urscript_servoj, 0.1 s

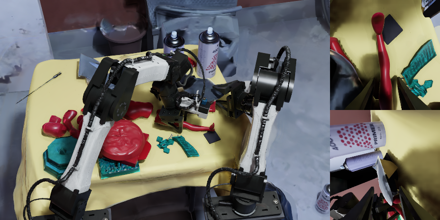R joints -22 112 38 31 -59 62, 389 -235 50, 68 64 -35, -37 -11 -92, 52. L joints -41 131 100 -54 19 73, 307 -106 21, -15 -29 -94, -91 42 2, 46. Camera -576 51 1125, 65 -8 -76, -12 -99 0
servoj([-0.3866, 1.9464, 0.6562, 0.5493, -1.0217, 1.0770]) # right
rq_move(113) # right
servoj([-0.7141, 2.2877, 1.7388, -0.9412, 0.3255, 1.2736]) # left
rq_move(131) # left

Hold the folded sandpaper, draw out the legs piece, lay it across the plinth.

servoj([-0.3819, 1.9817, 0.6648, 0.5917, -1.0056, 1.0879]) # right
rq_move(114) # right
servoj([-0.7150, 2.2851, 1.7274, -0.9247, 0.3275, 1.2758]) # left
rq_move(134) # left
